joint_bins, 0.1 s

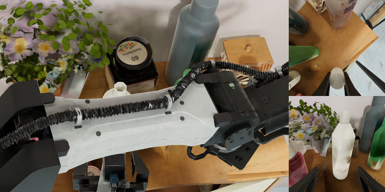R joints 72 133 52 79 51 3, 273 106 89, 94 35 -2, 35 -94 -3, 74. L joints -53 128 114 -57 -14 -32, 342 -74 112, 39 -10 -92, -32 -95 -3, 25. Camera -9 13 759, 51 9 -85, 29 -95 8

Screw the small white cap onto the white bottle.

128 128 128 129 128 128 204 131 116 123 116 122 110 26
